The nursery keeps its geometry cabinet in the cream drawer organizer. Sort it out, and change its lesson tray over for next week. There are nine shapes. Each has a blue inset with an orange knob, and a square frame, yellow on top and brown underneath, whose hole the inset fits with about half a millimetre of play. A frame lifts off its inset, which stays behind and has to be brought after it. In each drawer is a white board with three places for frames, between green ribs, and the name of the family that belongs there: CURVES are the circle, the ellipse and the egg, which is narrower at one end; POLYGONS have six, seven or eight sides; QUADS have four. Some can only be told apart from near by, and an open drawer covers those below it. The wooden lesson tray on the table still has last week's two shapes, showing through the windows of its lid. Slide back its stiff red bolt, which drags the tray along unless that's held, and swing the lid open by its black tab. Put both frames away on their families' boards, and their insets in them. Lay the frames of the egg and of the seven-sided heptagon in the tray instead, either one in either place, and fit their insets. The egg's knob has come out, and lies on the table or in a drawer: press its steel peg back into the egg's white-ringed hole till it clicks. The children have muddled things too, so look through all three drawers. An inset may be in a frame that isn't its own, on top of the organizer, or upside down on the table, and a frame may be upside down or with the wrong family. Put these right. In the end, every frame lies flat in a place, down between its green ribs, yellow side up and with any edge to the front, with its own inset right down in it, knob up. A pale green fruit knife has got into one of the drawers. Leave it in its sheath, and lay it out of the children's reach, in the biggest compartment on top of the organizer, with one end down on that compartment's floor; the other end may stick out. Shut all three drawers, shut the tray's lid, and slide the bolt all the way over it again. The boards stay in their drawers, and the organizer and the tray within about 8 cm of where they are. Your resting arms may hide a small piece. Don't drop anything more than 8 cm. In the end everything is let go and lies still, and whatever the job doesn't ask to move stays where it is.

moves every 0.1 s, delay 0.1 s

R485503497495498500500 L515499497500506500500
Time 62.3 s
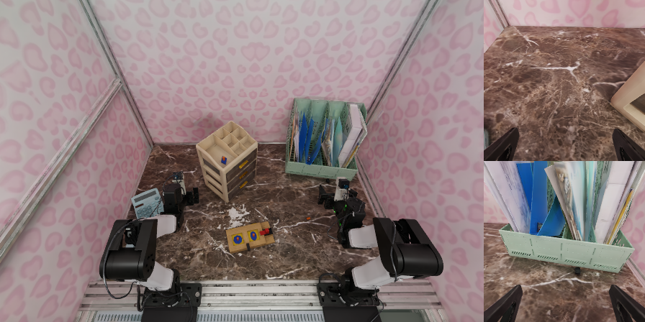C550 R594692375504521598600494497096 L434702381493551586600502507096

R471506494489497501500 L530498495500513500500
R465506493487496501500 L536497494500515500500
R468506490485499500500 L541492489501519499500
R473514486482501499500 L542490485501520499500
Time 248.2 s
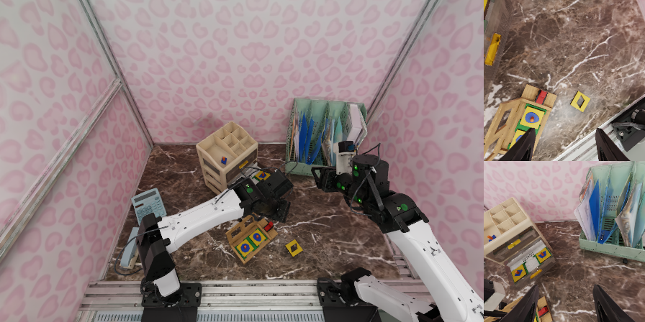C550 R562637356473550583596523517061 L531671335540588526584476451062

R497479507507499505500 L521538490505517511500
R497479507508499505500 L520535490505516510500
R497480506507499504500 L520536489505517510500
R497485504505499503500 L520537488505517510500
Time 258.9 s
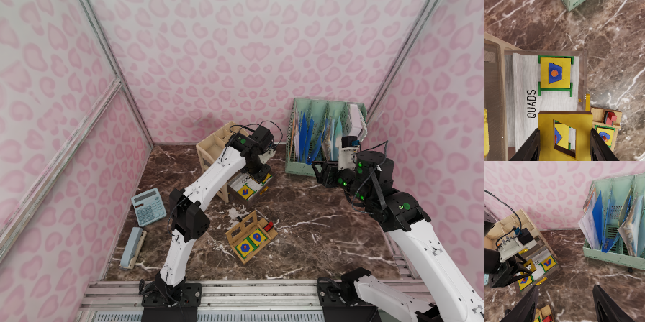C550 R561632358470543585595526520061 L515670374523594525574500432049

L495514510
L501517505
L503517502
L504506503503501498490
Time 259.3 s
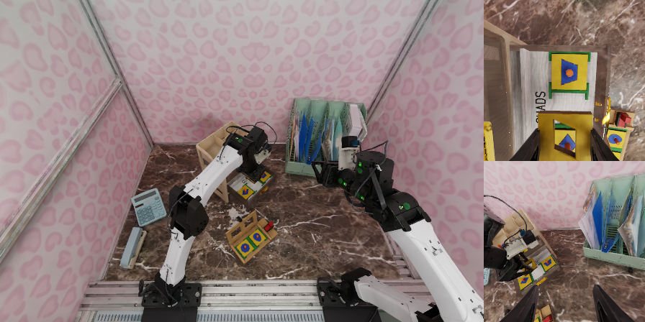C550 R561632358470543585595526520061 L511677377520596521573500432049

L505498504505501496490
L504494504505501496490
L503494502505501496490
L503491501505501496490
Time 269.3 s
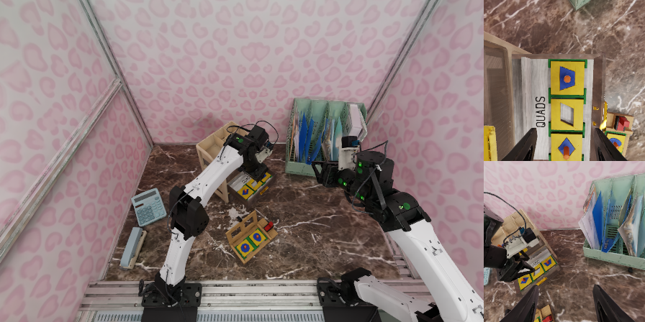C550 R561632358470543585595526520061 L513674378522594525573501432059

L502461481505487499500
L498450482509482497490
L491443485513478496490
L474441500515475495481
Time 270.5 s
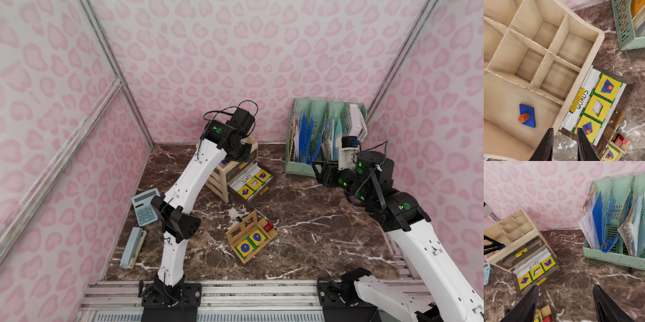C550 R561632358470543585595526520061 L494650384509587549596506473025

L468484513505485494500
L472486510504486494500
L480491506504489495500
L487495503505493496500
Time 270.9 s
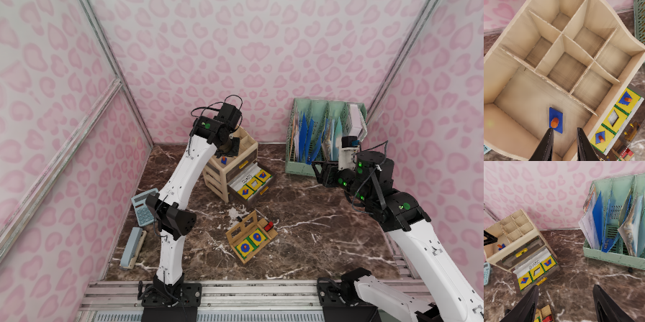C550 R561632358470543585595526520061 L484650389504587550599503486025

L493495501505495496500
L497492502507497496500
L499489505508497496500
L498491504508498496500
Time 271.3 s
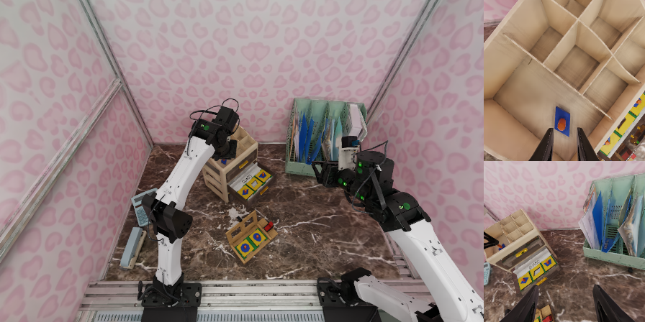C550 R561632358470543585595526520061 L482654388503588548599503490025

L498491505508498496500
L498492504507498497500
L499490505508498496500
L498488504507498497500
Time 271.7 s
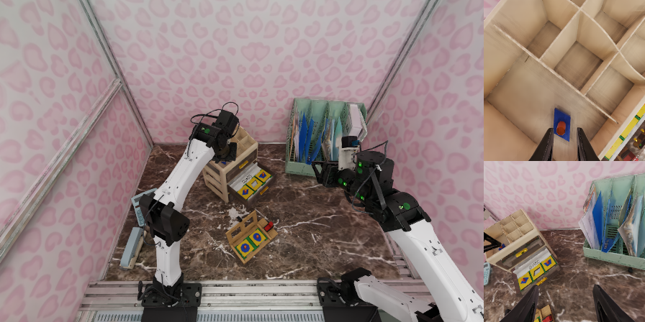C550 R561632358470543585595526520061 L482657388503588548599502490025

L498486503507498497500
L498483503507498497500
L497483503507498497500
L497484502506498497500
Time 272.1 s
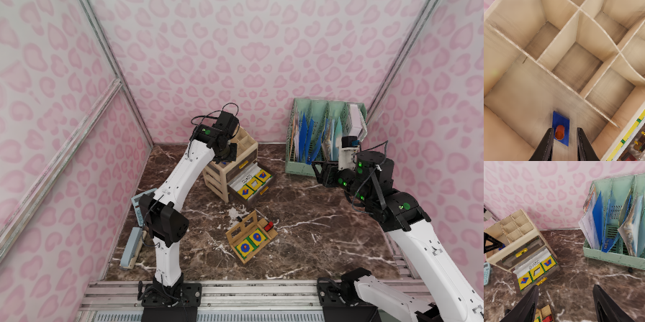C550 R561632358470543585595526520061 L482657389503587549599502490025

L497484501506498497500
L497486501505498498500
L498491502504499499500
L499498502
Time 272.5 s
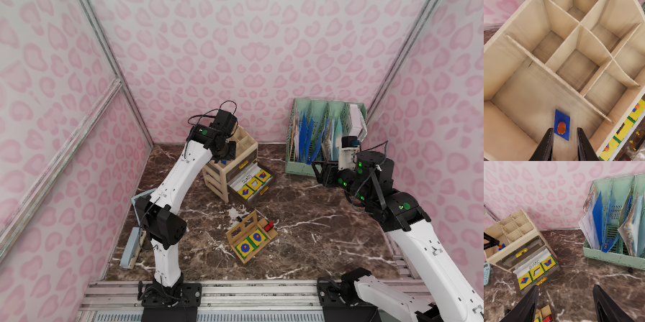C550 R561632358470543585595526520061 L482653389505585553600500491025

L499502502
L499503501
hold
hold
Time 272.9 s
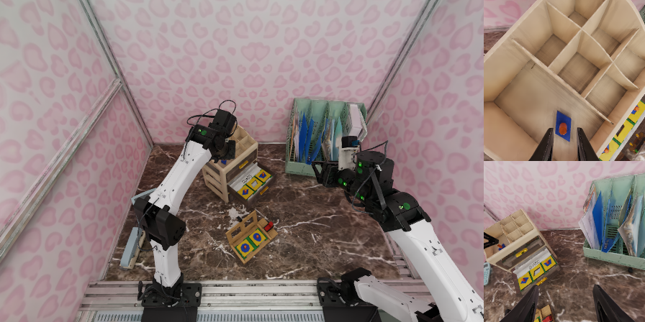C550 R561632358470543585595526520061 L481653389505584554600500492025

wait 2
L499506500499499500500
L497510500
L497509500
L498507499
L500501500
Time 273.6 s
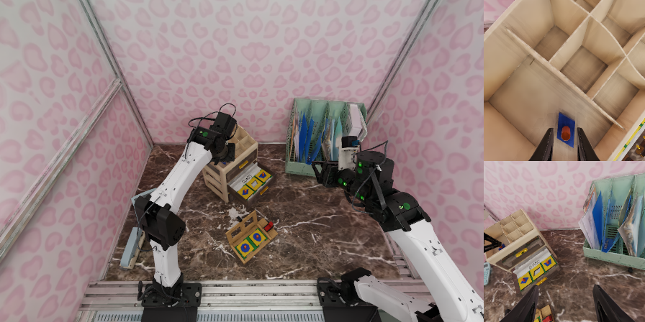C550 R561632358470543585595526520061 L481657389503585552600501492025

L500501500
L501501500
L501502500
L500502499
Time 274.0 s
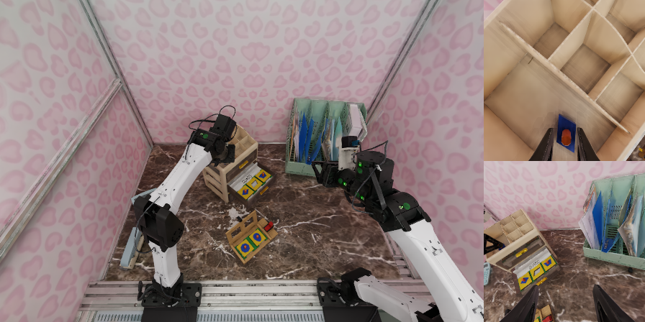C550 R561632358470543585595526520061 L480659389503585552600501493025

L500501500
L500500499
L500501499
hold
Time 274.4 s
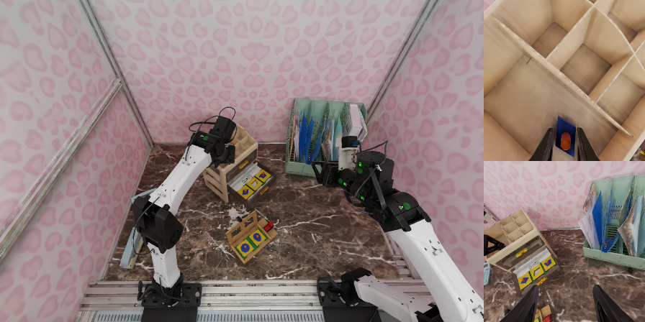C550 R561632358470543585595526520061 L481660389504584554600500493025

L499500498
L499500497
L499500497
L499500497500499500488
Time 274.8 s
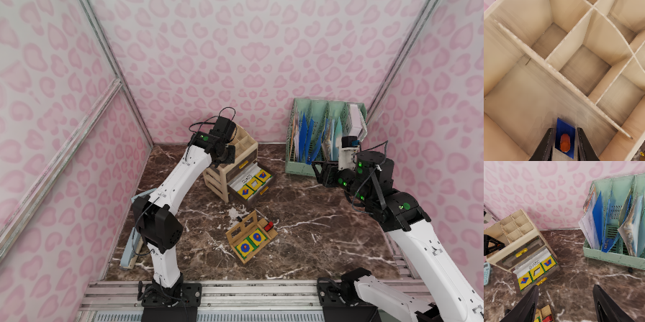C550 R561632358470543585595526520061 L481660390504584554600500493025

L499500497499499500488
L500500498500499500494
hold
hold
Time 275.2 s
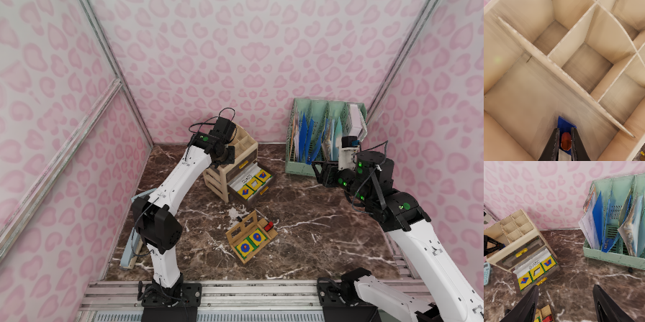C550 R561632358470543585595526520061 L480661389504584554600500493014

hold
L500500499500500500486
L500500500500500500486
L500500500500500500493
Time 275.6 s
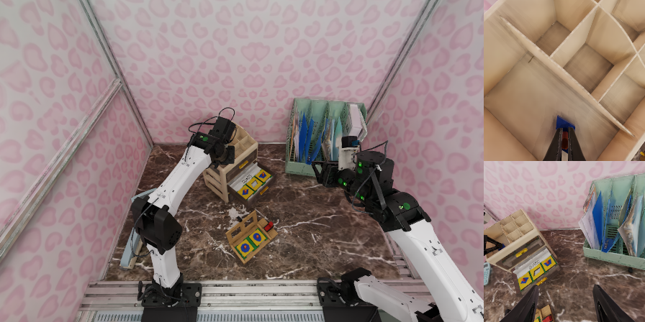C550 R561632358470543585595526520061 L480660389503584554600500494008

L500500500500500500493
L500500500500500500493
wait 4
L500497500
L500494500501500500493
L500484500
L500474500
L501467501
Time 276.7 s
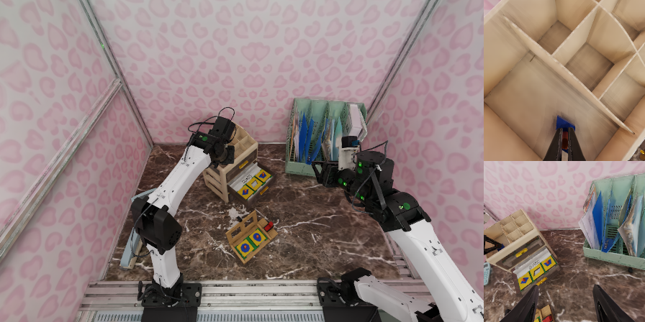C550 R561632358470543585595526520061 L480658389503584555600500494008

L502472501
L503489499496501502493
L505501496493503503493
L508504493493504503493
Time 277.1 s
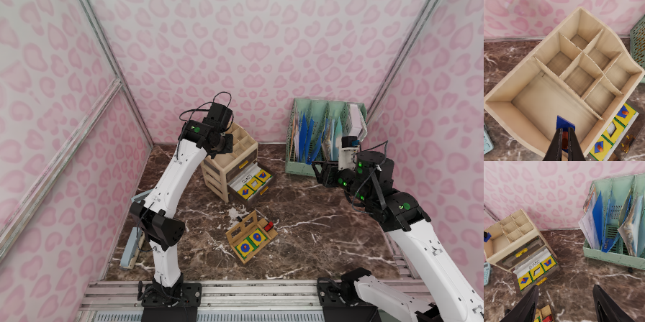C550 R561632358470543585595526520061 L480644389505580560600497494008

L511501492495505502493
L518498488497507501493
L524497485499509500493
L532500480500512500493
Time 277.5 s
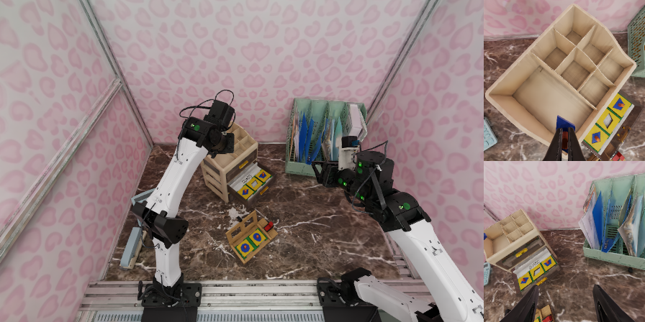C550 R561632358470543585595526520061 L482641386506581558600498491008

L537499475502514499493
L529497480503512498493
L530499483505512497493
L533505486505512497493
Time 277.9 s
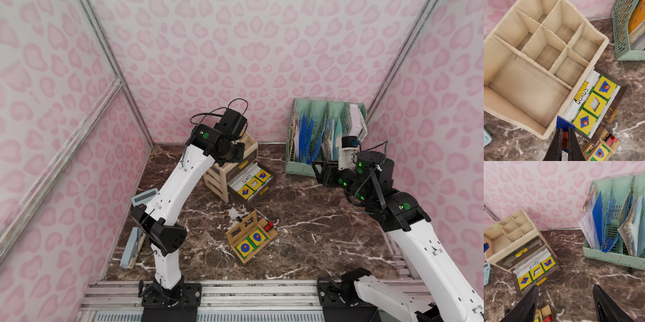C550 R561632358470543585595526520061 L491642377512582556598499480008

L532510488504512498493
L536516491503513499493
L534520495503512499493
L535525495502513500493
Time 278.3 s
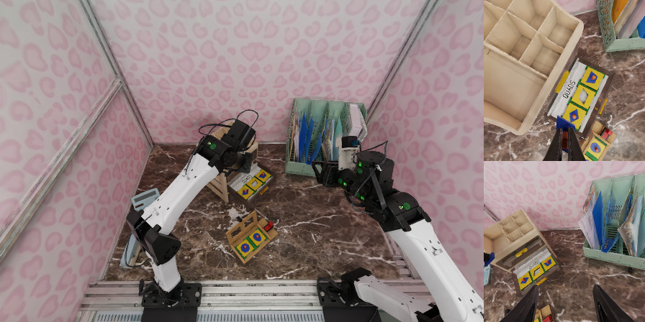C550 R561632358470543585595526520061 L498648371517582555596500471008

L533529503501515500493
L532530511500517500493
L528529516499517500493
L527534523498521500493
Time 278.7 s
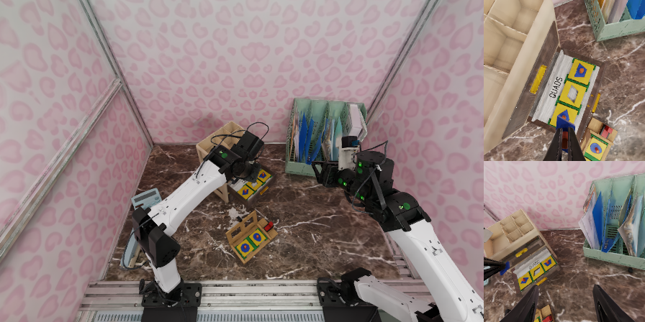C550 R561632358470543585595526520061 L505657369521583552591502459008

L524541528497524500493
L519534523498520500493
L517533517499517499493
L517530511500515497493
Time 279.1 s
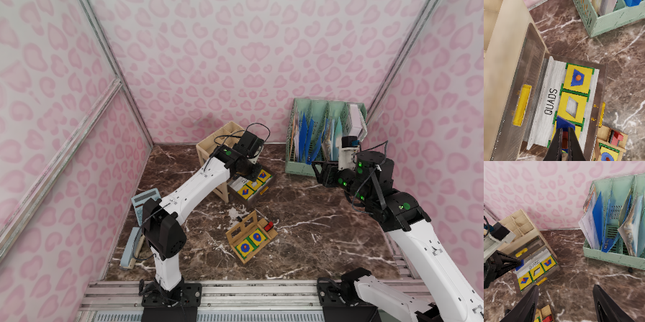C550 R561632358470543585595526520061 L508666376527585546585502447008

L515526508501513497493
L513525507501509497493
L512520508501507497493
L511518507501505497493
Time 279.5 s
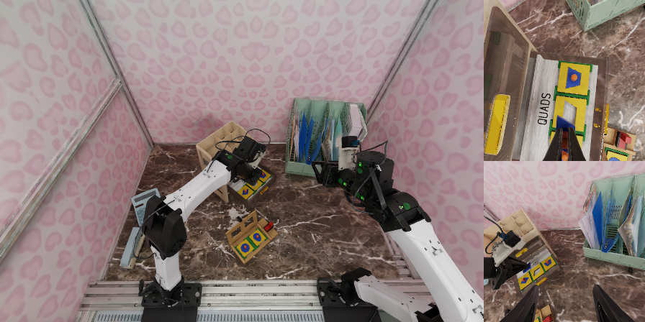C550 R561632358470543585595526520061 L510673376530585543580502440008

L510512507501504497493
L509513506501504497493
L509512505501504497493
L508514504500504498493
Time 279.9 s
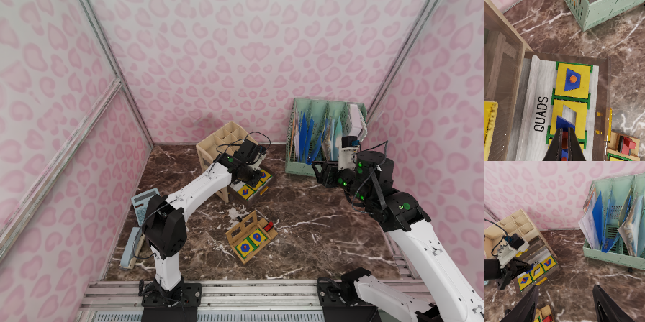C550 R561632358470543585595526520061 L511677377532584543579502439008

L508512504500504498493
L508512505500503498493
L507512504500503498493
L507511504500503498493
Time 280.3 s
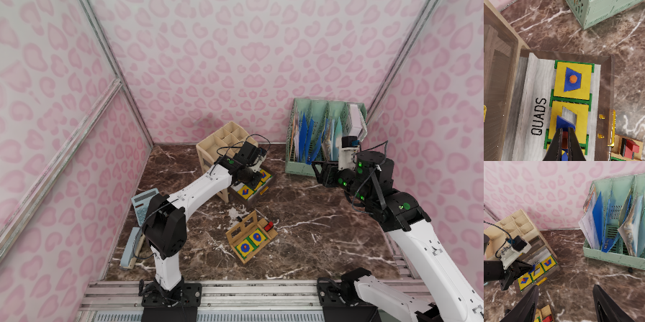C550 R561632358470543585595526520061 L511679377532584544579502439008

L507508503500503498493
L507506504500503498493
L507505504500503498493
L507505503499503498493
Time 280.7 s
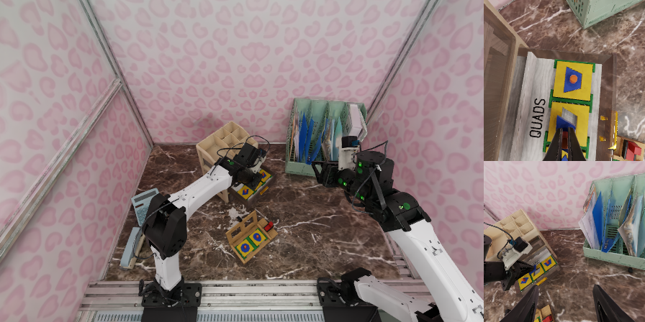C550 R561632358470543585595526520061 L511680377532584544579502439008

L506506502499503499493
L504507502
L502506502
L501503501
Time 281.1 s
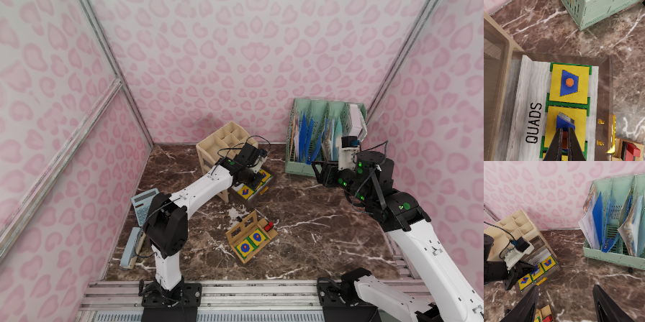C550 R561632358470543585595526520061 L512682378534584543578501437008

hold
L501498500
hold
hold
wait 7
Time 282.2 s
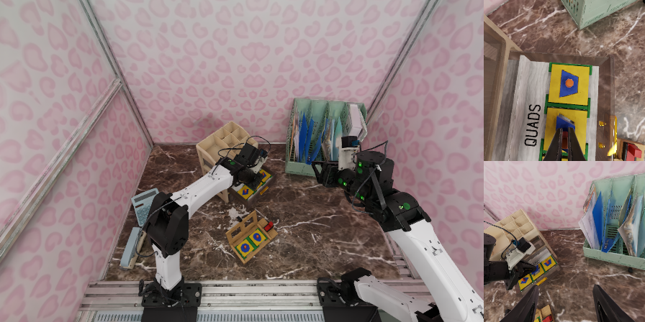C550 R561632358470543585595526520061 L512682378534584542577500437008

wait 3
L498501500
L498502499
L498503499
L498504498
L498505498
L498505497500501500493
L498505497
L498505497
L499503498
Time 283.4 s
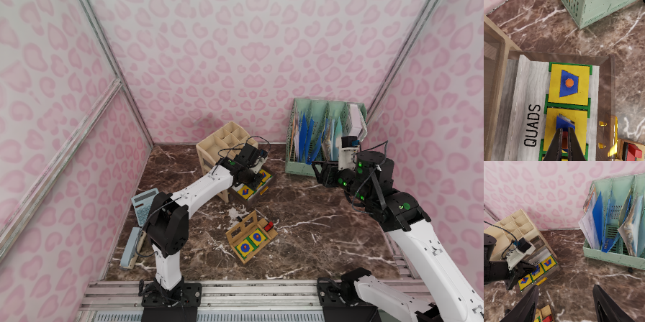C550 R561632358470543585595526520061 L512682378534584542577500437008

L499502498
hold
L499498499
L500495500
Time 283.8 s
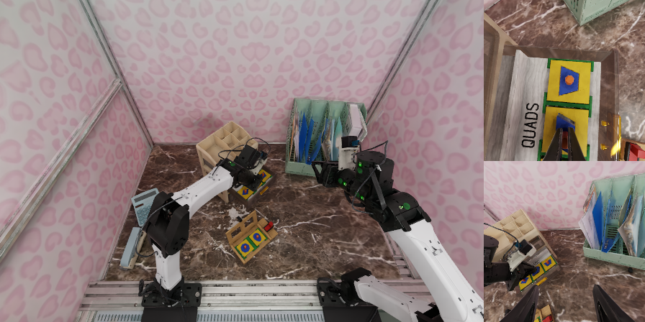C550 R561632358470543585595526520061 L512684378534584542577501436008

L500494500
L500495500
L499495500
L499496500
